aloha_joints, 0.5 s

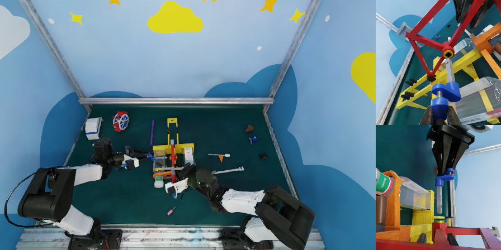R joints 51 79 20 46 -1 -77, 249 -12 136, 62 75 -23, 33 2 94, 22. L joints -5 92 33 31 69 73, 314 125 131, 25 -95 -19, -70 -4 -71, 15. Camera -99 -61 871, 63 -1 -78, -1 -100 0
[-0.079, 1.613, 0.582, 0.533, 1.199, 1.276, 0.17, 0.888, 1.373, 0.352, 0.806, -0.016, -1.341, 0.25]

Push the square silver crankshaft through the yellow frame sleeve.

[-0.079, 1.613, 0.582, 0.533, 1.199, 1.276, 0.00, 0.891, 1.368, 0.359, 0.794, -0.015, -1.343, 0.00]
